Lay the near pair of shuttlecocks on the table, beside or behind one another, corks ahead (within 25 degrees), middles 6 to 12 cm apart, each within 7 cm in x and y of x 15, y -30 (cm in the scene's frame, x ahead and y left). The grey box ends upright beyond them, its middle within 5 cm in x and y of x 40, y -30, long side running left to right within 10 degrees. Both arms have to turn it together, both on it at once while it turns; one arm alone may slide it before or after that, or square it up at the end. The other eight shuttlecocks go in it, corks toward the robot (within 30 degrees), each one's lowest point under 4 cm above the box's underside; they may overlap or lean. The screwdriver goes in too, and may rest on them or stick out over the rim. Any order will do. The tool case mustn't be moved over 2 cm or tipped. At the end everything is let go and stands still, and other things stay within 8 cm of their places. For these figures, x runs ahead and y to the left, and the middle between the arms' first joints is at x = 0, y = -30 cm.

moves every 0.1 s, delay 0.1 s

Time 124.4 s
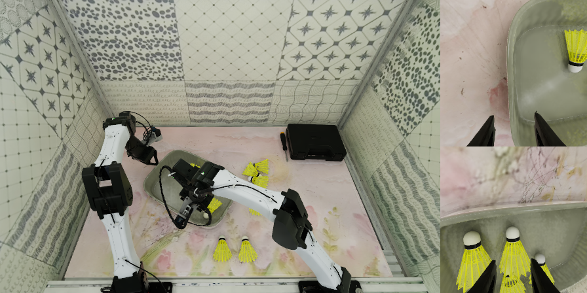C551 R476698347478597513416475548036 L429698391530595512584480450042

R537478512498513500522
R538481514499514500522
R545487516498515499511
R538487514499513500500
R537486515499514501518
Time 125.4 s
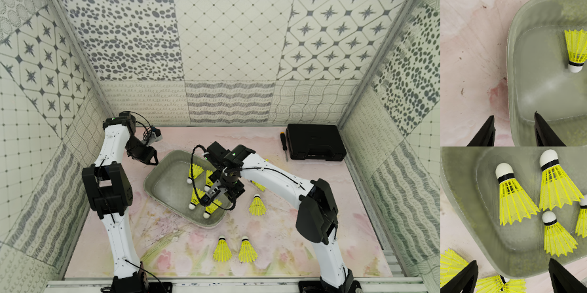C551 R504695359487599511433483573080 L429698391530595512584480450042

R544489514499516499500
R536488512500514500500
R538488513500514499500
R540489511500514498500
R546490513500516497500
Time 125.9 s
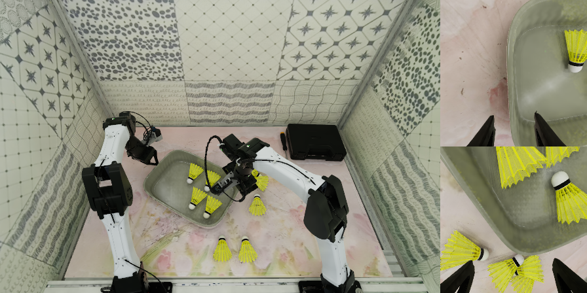C551 R516695364491599511445486582083 L429698391530595512584480450042

R540490510500514498500
R541490511500513497500
R541491510499513496500
R544492510498513495500
R540492509498512495500
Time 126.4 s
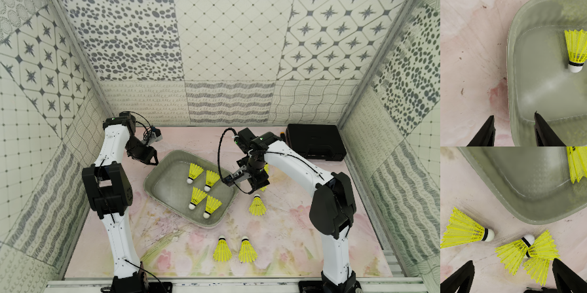C551 R531695370496600509458490590083 L429698391530595512584480450042

R533496508499510496500
R525501507499508497500
R522505505499507497500
R520507505498507497500
R519509503498506496500
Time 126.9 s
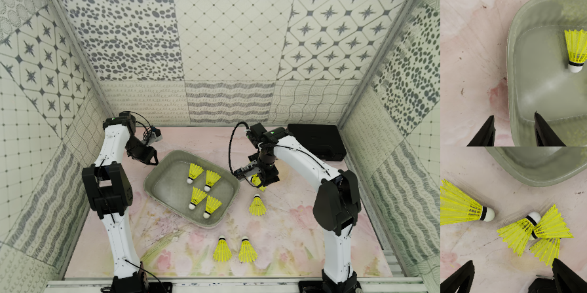C551 R539695374498600508466492594083 L429698391530595512584480450042

R516510503498505496500
R515511502498505496500
R515511502498505497500
R515511502498505497500
R515510503499505497500
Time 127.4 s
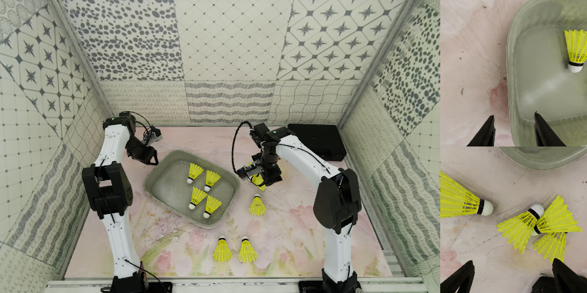C551 R543697375500600506469494595083 L429698391530595512584480450042

R512508502499528499500
R510507501499550501500
R508506500500569503500
R508505500500579504500
R508503500500560503500
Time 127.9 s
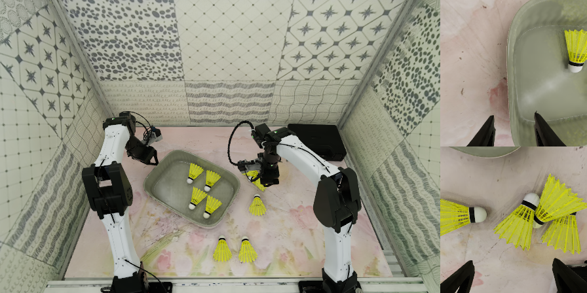C551 R544699375500600506519494598083 L429698391530595512584480450042

R508503500500539501500
R508503500500522499500
R507503500500513499500
R508503500500508498500
R508503500500505498500
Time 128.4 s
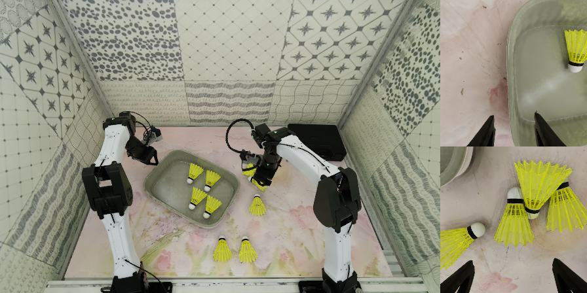C551 R544699375500600506548495588083 L429698391530595512584480450042

R508503500500504498500
R507503500500504498500
R507503501500504498500
R507502501500503498500
R507502501500503498500
